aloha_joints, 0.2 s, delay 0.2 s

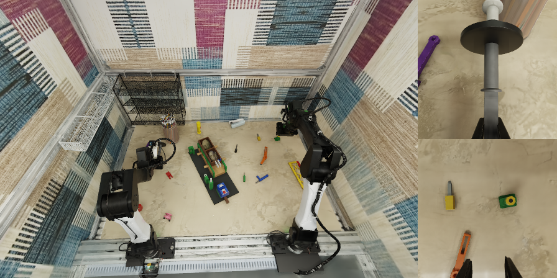R joints -7 126 117 -57 -4 -3, 520 -358 133, 39 1 -92, -5 -100 -4, 32. L joints 7 99 42 17 10 7, 429 331 55, 76 -7 -65, -8 -100 1, 12. Camera -111 61 889, 62 -2 -78, -3 -100 0
[0.117, 1.736, 0.739, 0.291, 0.168, 0.119, 0.13, -0.118, 2.192, 2.037, -1.004, -0.069, -0.049, 0.34]

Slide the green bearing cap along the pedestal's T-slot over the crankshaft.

[0.117, 1.736, 0.739, 0.291, 0.168, 0.119, 0.00, -0.160, 2.359, 2.193, -1.005, -0.113, -0.234, 0.36]
